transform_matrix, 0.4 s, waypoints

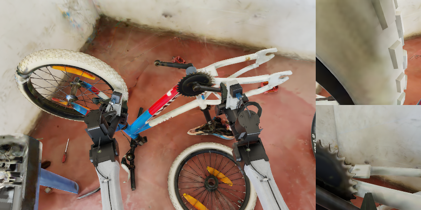R 484 -73 446, 94 32 12, 32 -95 0, 0. L 457 297 410, 98 -11 -16, -15 -93 -33, 41. Camera -8 1 1117, 52 18 -84, 10 -98 -15
right matrix: -0.116 0.323 0.939 0.484 -0.038 -0.946 0.321 -0.073 0.993 0.002 0.122 0.446; gripper: 0.000
left matrix: 0.114 -0.154 0.981 0.457 -0.345 -0.933 -0.106 0.297 0.932 -0.326 -0.160 0.410; gripper: 0.041

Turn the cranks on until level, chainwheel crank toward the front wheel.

right matrix: -0.089 0.315 0.945 0.485 -0.027 -0.949 0.314 -0.074 0.996 0.002 0.093 0.433
left matrix: 0.085 -0.172 0.981 0.449 -0.377 -0.917 -0.128 0.293 0.922 -0.359 -0.143 0.414; gripper: 0.038
